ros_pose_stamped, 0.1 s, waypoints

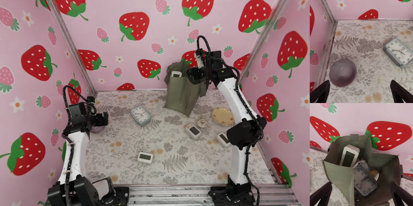R 560 -167 349, 82 21 -52, 29 -95 8, 95. L 339 377 229, 76 0 -65, 0 -100 0, 95. Camera -135 56 886, 65 2 -76, 0 -100 -2
right_pose: {position: {x: 0.5602, y: -0.1674, z: 0.3491}, orientation: {x: -0.861, y: -0.147, z: -0.486, w: 0.039}}
right_gripper: {position: 0.0948}
left_pose: {position: {x: 0.3387, y: 0.3768, z: 0.2292}, orientation: {x: 0.909, y: 0.000, z: 0.417, w: 0.001}}
left_gripper: {position: 0.0951}

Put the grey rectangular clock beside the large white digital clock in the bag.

right_pose: {position: {x: 0.5347, y: -0.1766, z: 0.3396}, orientation: {x: -0.890, y: -0.140, z: -0.430, w: 0.060}}
right_gripper: {position: 0.0952}
left_pose: {position: {x: 0.3387, y: 0.3774, z: 0.2290}, orientation: {x: 0.908, y: 0.001, z: 0.419, w: 0.002}}
left_gripper: {position: 0.0952}
